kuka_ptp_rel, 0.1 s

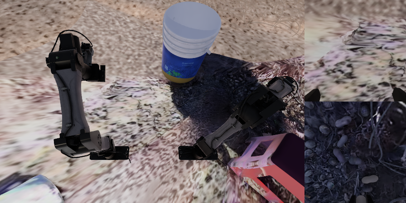R joints -55 113 89 -60 0 50, 230 -552 55, 6 -8 -99, -96 27 -8, 13. L joints 12 77 100 -86 7 10, 272 270 283, 45 -1 -89, 1 -100 1, 92. Camera -162 15 859, 47 -1 -88, 0 -100 1

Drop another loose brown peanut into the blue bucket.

R: GRIP(9.2)
